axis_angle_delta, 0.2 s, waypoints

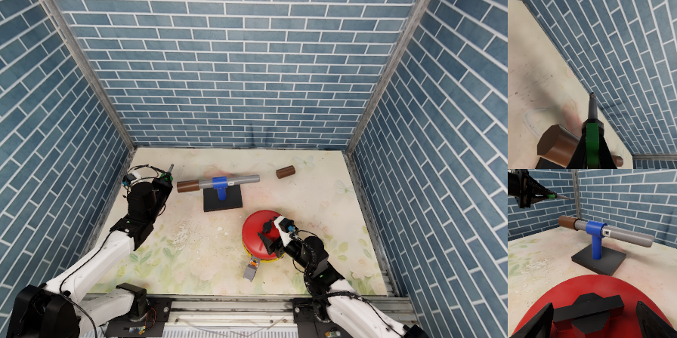R 226 -123 159, 70 70 -14, 71 -71 0, 78. L 378 246 230, 96 -1 -28, 24 -50 84, 9. Camera -108 -59 899, 63 -1 -78, 0 -100 2

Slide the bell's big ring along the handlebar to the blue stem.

right position: 0.0 0.2 0.4; rotation: 0.47 -0.19 0.86 0.8; gripper: 7.8
left position: 0.0 0.0 0.0; gripper: 0.0
